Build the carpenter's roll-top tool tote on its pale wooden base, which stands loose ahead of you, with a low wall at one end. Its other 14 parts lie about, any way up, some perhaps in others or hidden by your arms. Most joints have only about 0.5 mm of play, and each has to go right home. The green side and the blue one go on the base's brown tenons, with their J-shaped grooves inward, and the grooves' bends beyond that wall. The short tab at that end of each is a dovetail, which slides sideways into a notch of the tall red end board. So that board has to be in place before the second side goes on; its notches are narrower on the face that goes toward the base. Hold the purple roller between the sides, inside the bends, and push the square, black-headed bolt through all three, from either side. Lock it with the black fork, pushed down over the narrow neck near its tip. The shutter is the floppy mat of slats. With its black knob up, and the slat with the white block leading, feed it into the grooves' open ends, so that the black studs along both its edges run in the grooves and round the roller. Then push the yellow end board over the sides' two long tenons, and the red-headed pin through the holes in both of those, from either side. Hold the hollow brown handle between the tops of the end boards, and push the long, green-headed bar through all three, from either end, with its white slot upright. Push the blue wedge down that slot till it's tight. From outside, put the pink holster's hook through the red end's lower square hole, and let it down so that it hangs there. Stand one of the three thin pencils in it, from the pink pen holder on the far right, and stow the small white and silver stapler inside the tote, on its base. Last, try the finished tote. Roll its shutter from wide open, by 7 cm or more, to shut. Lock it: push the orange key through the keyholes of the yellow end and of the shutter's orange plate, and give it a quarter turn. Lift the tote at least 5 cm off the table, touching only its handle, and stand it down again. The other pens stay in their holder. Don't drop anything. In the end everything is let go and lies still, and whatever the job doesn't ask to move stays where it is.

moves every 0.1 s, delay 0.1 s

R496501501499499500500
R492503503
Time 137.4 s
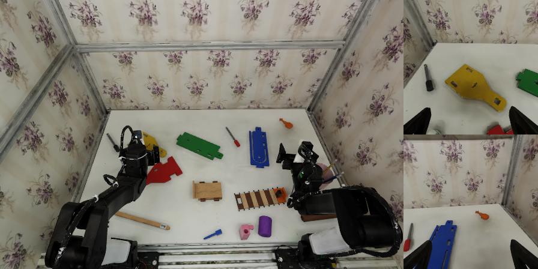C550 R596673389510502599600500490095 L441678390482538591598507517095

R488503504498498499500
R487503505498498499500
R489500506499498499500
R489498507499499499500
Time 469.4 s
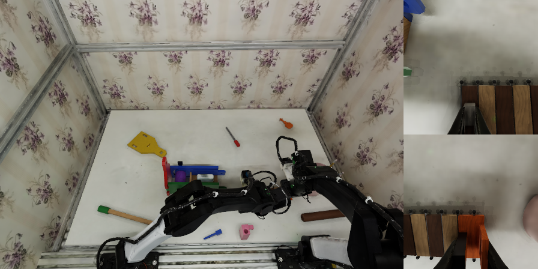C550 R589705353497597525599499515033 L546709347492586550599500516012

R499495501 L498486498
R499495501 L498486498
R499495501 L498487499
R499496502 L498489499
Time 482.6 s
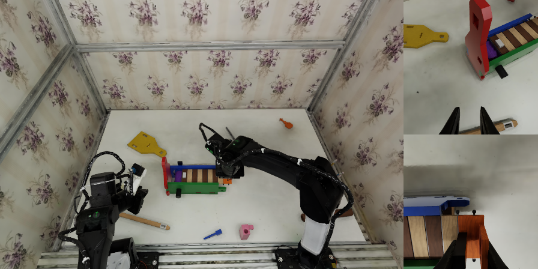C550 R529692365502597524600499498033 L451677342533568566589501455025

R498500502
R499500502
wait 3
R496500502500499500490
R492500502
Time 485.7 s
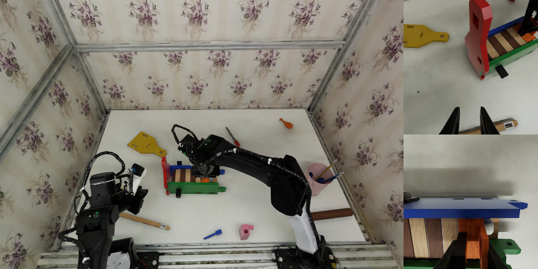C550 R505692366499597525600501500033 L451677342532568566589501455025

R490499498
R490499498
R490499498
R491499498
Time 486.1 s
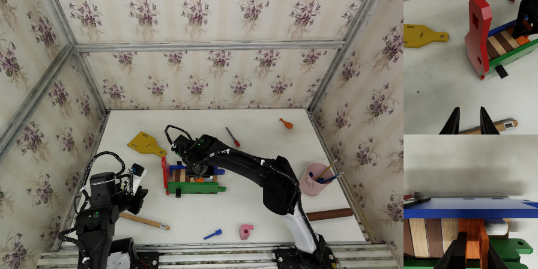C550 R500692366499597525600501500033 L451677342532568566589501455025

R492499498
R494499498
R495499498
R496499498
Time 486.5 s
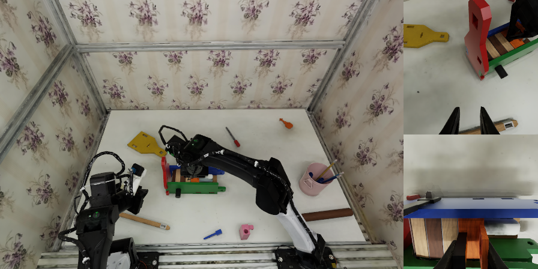C550 R495692366499597525600501500033 L451677342532568566589501455025

R496499498
R496499498
R497499498
R500499498
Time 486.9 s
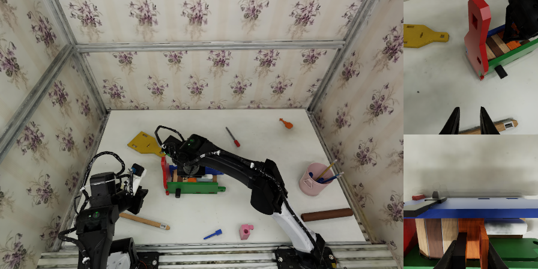C550 R493692366500597525600500500033 L451677342532568566589501455025

R502499498
R504499498
R504499498
R504499498
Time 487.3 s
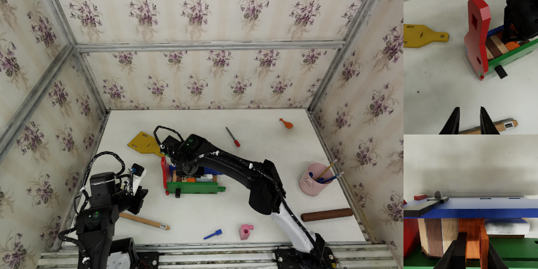C550 R492692366500597525600500499033 L451677342532568566589501455025

R504499498
R504499498
R503499499
R503499499
R502499500
R502499500
R502499500
R502499500
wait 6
L497502508499503502529
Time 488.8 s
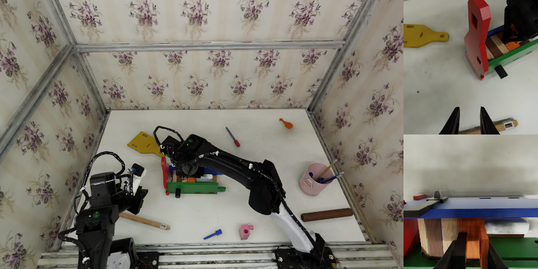C550 R492692366500597525600500499033 L451677342532568566589501455025

R500500500 L495505516498506504529
L490506529498512507515
L487505538500518509500
L491498531504517508500
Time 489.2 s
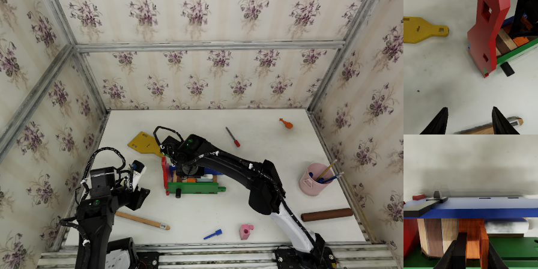C550 R493692366501597525600499499033 L447681347532575557587500451053

R500500501500500501530 L492495533506520509500
R499500501500500501530 L492493533506524510500
R499492499500500501521 L490494540504526511500
R499484496 L490499540502527512500
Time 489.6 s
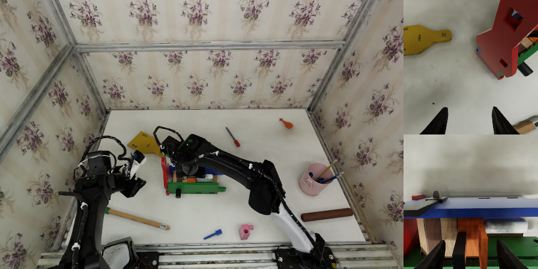C550 R493691366501597525600499499061 L443680359534579551577507437053

R499477494 L494504534500528512500
R500477491 L497500531501529513500
R508480491500499499500 L498503528499529513500
R516487492500498498500 L499507525496528513500
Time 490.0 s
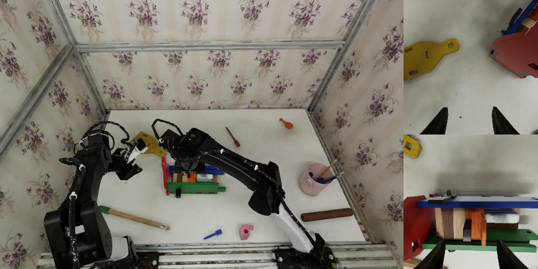C550 R491681366496596528600504500061 L439680371536582544561515422053

R526493494501496497500 L503510521494528513500
R530485497504494500500 L505510520494527513500
R530478501507492505500 L506511518493527513500
R530479507509491507500 L507512517493526513500
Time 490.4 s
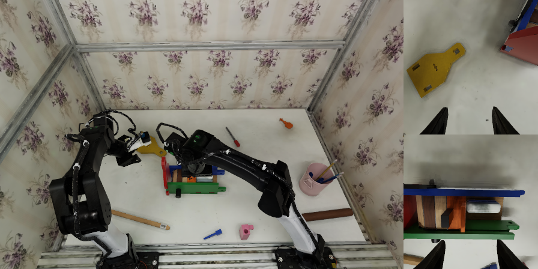C550 R500680361502596527600497503062 L438680382534587535538521410053

R534485511510490507500 L509514515492526514500
R535491512511488507500 L511515513491526514500
R536495511511487507500 L512516511490525513500
R534495511512486507500 L512516510490524513500
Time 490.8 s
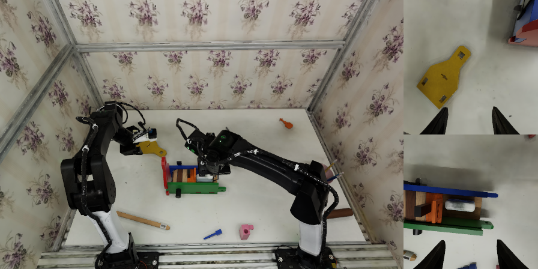C550 R517675361496594533599500512062 L440680393528593524510522403053

R522495511510488507500 L510516503491519510500
R521496510511487507500 L511516500490518509500
R524499509511486507500 L512517500490519509500
R527503507509486506500 L512516503491518509500
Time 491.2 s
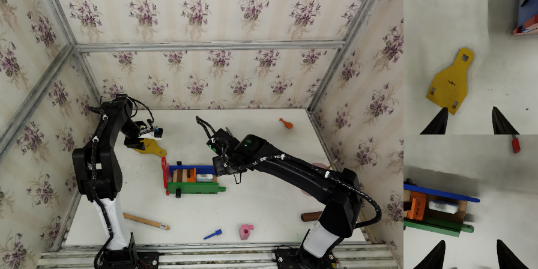C550 R528675363490591541598501522062 L442682399521596518492520402053

R528500507510485508500 L515519502490518509500
R525500507512482509500 L516520499490518509500
R525503505512482508500 L515520500490517509500
R526503505513480509500 L517523499490518510500
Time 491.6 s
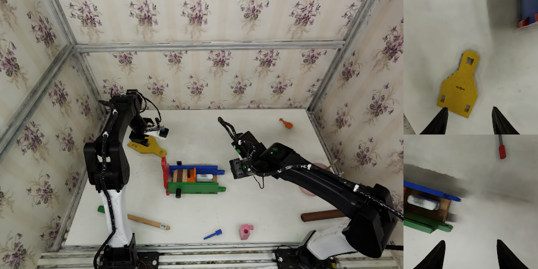C550 R541675363484587546595501530062 L446683404516598514477518404053

R525503506514478509500 L518525499489519511500
R519503504513478508500 L516524497489517510500
R514501503514478508500 L515525494489516509500
R508500503513478508500 L511525490489514508500
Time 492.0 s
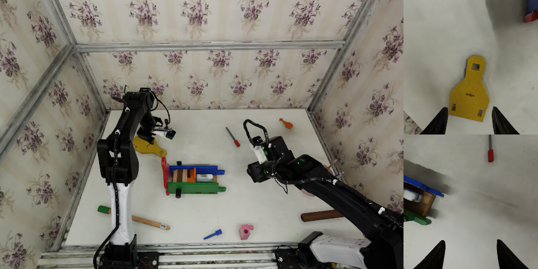C550 R556677364474581552590501543062 L452687408507599510460512409053

R507501501512479508500 L509524489490512507500
R504500501511482507500 L508522490491510506500
R499499500510484507500 L507523490491508504500
R497498500509486506500 L506523490492507503500
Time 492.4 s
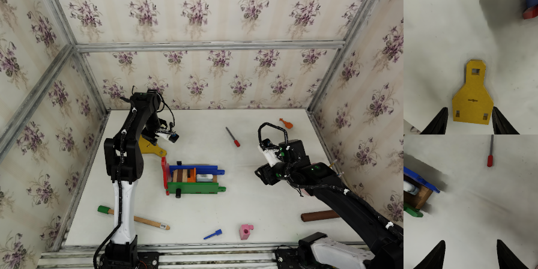C550 R562678364466577554585501553062 L454691408503600507453507412053

R497498500508487506500 L505523489492506503500
R498498500507489506500 L505523490493505502500
R498499499506490506500 L505524490493505502500
R498499499506490505500 L505524490493505502500
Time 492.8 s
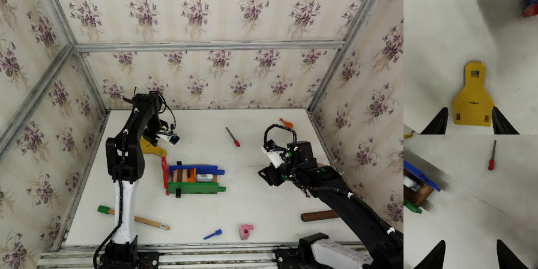C550 R564678364462575555582500557062 L454693408502600506451506413053

R498499499506490505500 L505523491493505502500
R496500499505491505500 L506521491494504502500
R493501499505493505500 L506519491494504501500
R491501498504493505500 L505519490493503501500
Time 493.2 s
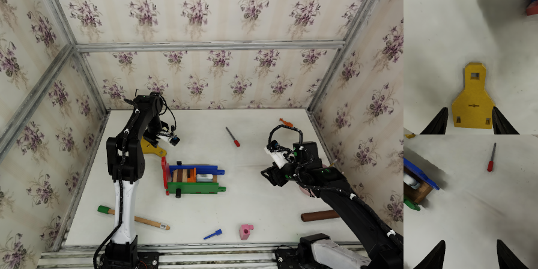C550 R566678364460573555580499560062 L454695408501600506450505414053

R491500499504494505500 L505515490494503501500
R492499500504495505500 L505515490493503501500
R492499500504495505500 L505515490493503501500
R493499500503496504500 L504514490494503501500
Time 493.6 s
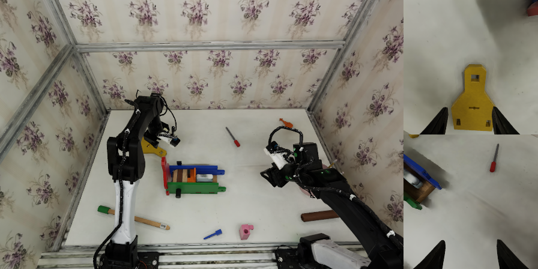C550 R565678363457572554579500562062 L455696408501600505449505414053

R495498501503497503500 L502511491494502501500
R497497502502498502500 L500506493496501500500
L499502496
L499499499
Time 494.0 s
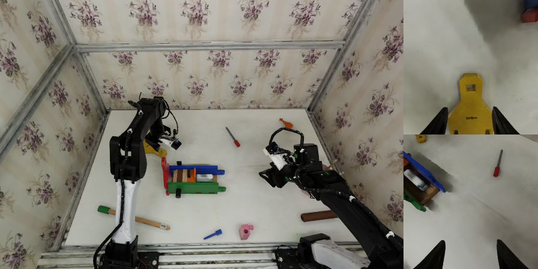C550 R564678364453569555577501564062 L456699406500600500447500415053

L499498499
hold
hold
hold
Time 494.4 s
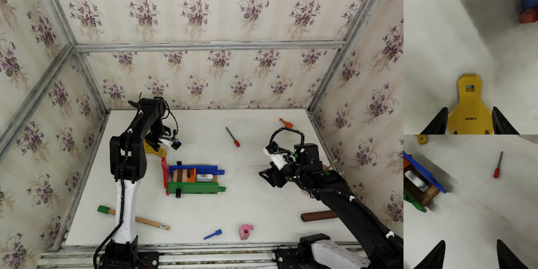C550 R564678364453569555576501564062 L455699406500600500447500415053

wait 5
L501507500
L501516500
L501522501
L502519507504500499500
L503516511506500499500
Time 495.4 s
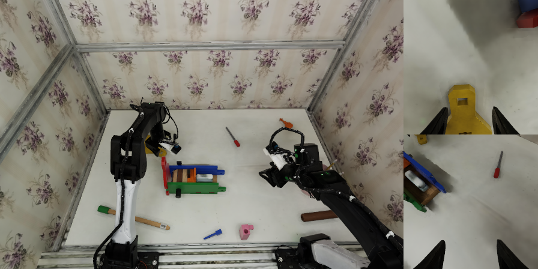C550 R564678364453569555576501564062 L455707403499600494447495415053

L503514512506500499500
L502512511506500499500
L502511510505500499500
L502510509505500499500
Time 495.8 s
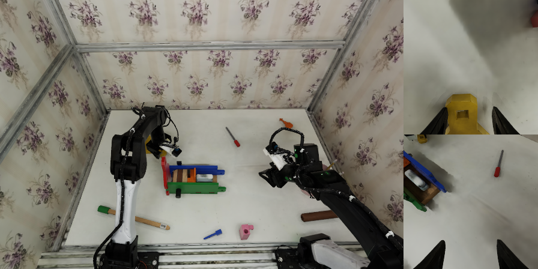C550 R564678364453569554576501564062 L455710403500600496447496415053

L502509509504500499500
L501509509503499499500
L501509509503499500500
L502509509503500500500
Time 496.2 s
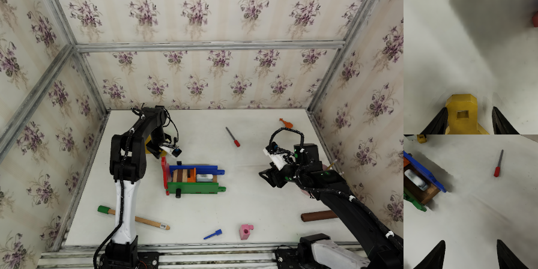C550 R564678364453570555577501564062 L455710403500600497447497415053

L502509509503500499500
L501509509503499499500
L501509509503499500500
L502509508503500500472
L502509508503500500472
L500505502500500500485
L500504499499500500488
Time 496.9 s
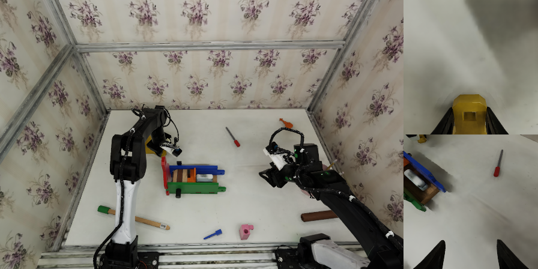C550 R564678364453570555577501564062 L455711405500600500447501415038

L500504499499500500488
L500504499499500500488
L500504499
L500504499
L500497499
L500489499
L500482499
L500474499
L500475497
L499478494
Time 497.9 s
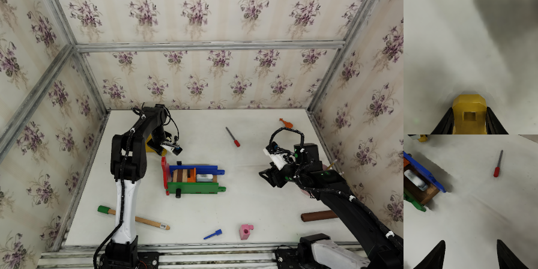C550 R564678364453569555577501564062 L456709407501600502447502415038

L498484492
L498485492
L498485494
L498485495
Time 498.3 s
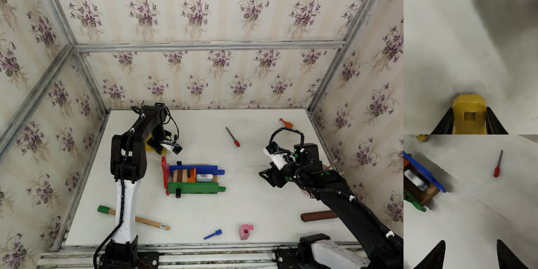C550 R564678364453569555577501564062 L456708407501600501447501415038

L498487496
L498490496
L498494497
L499494498
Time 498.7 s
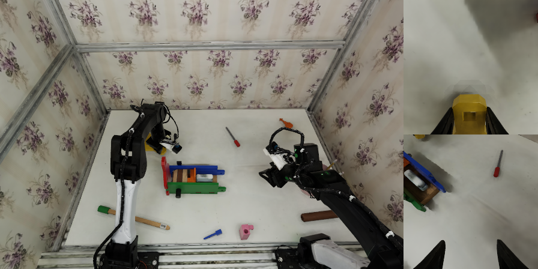C550 R564678364453569555577501564062 L456706405501600499447499415038

L499494501
L499495502
L499495502
L500495502
L500495502
L499495502
L499495502
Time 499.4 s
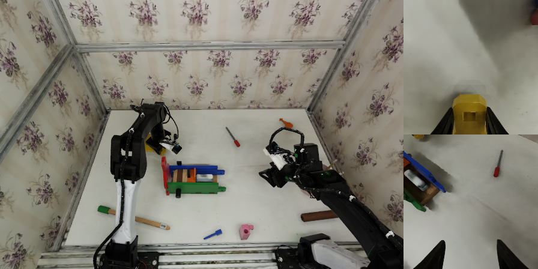C550 R564678364453569555577501564062 L456706405501600498447499415038

L500497502
hold
hold
L500502501
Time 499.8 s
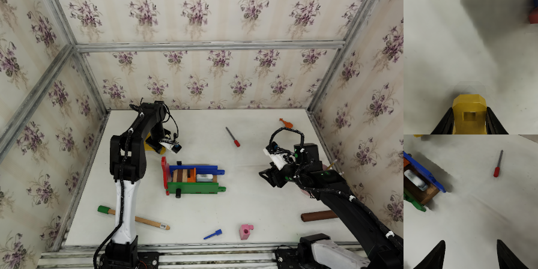C550 R564678364453569555577501564062 L456704406500600500447500415038

L500502501
L500502501
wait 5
R494493500499503501466 L503490500501498499490
R489485500499505503466 L506478500502497497490
R482470499498511506482 L519460499505492493490
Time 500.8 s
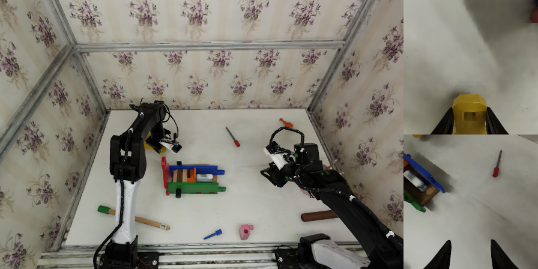C550 R563676364454569556578501563029 L456703406501600501448501415038

R477461497497516510500 L532445497507487489490
R478455495496522512500 L546437492508484484490
R482455495494525513500 L555435490508483481490
R486461496493528514500 L558440488506482478490
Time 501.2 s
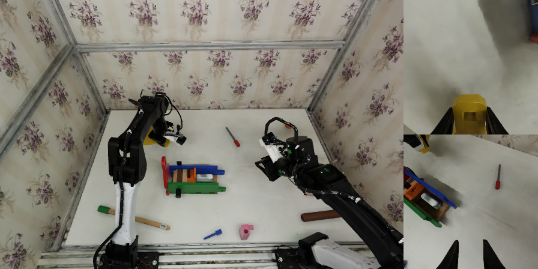C550 R554663364454565560583508555028 L463690407508599510457513411038

R489466497492529514500 L559447488504481477490
R491477500492527512500 L553457489502482477490
R494485503492526510500 L549463490501484478490
R496490505493523509500 L543467493501486479490
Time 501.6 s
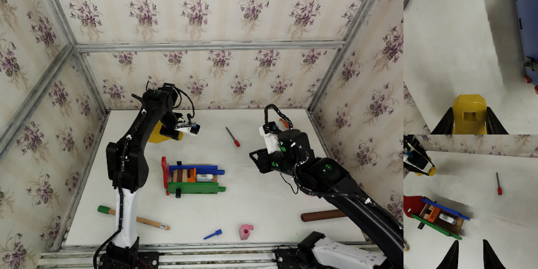C550 R547649363459562567591524534028 L481673403525595519477525406038

R496494508494522509500 L543468496501488479490
R494496512496521509500 L544469496500488478490
R494498513497518508500 L542472496500490479490
R494505518498515506500 L544470495500491478490
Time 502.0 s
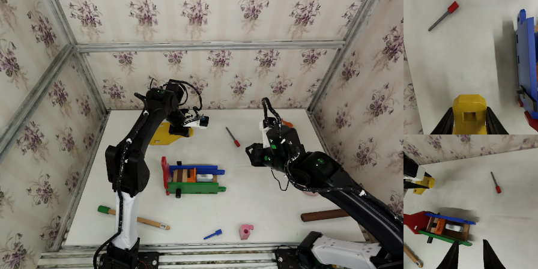C550 R544648365467563570593532516028 L492666401537590523492528404038

R495510522500512505500 L546468494499491476490
R495509522501509504500 L541472495499493478490
R497504516502506503500 L543473495498493477490
R499501509503504503500 L545473494497493475490
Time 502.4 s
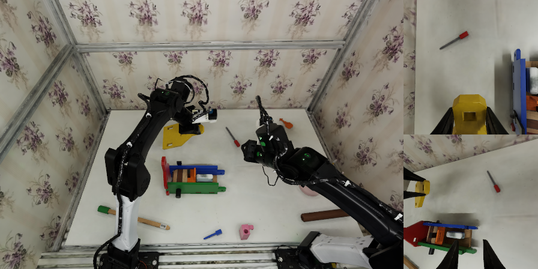C550 R541651370470564571593535507028 L503659398549583525505527404038

R501499506503503502500 L539476496497495478490
R502499504503503501500 L543473494496496476490
R502501503502503500500 L545470494496496474490
R502502503501503500500 L537475495497498478490
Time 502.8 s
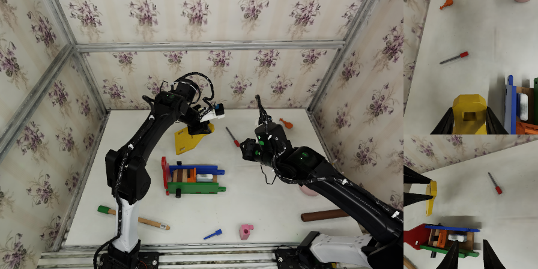C550 R541650371470562572593537507028 L513655396561575525516519403038

R502503502 L540473492495499476490
R501504501 L543471492494500474490
R501504500 L547471488491501471490
R500502499 L550471485490503471490
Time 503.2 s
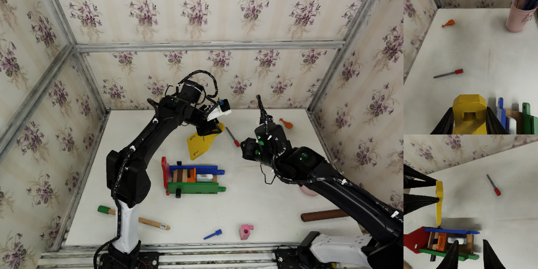C550 R542650372471562573593537505028 L521653394571567522521510403038

L539472489493503476490
L535471490494504478490
L530472491495504480490
L529475491495505481490
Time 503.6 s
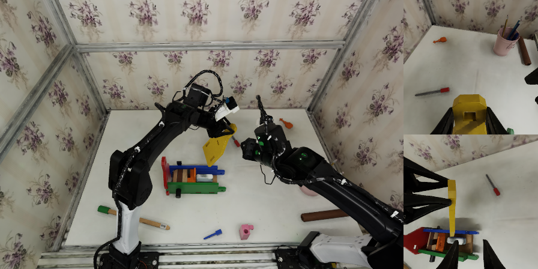C550 R542651372472562574593537505028 L532649391583554516523494403038

L525478490496505484490
L523478491497505487490
L519481493498505489490
L518482494499505490490
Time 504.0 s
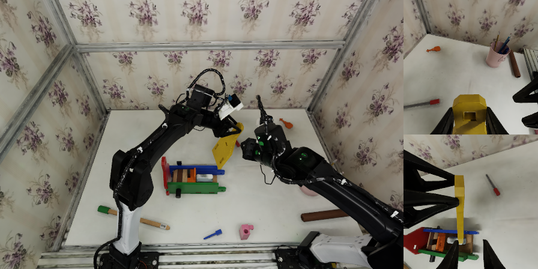C550 R542651372472562574593537505028 L537647389587548512521487403038

L517482495500505490490
L518483496500505490490
L518483497500505490490
L518484497500505491490
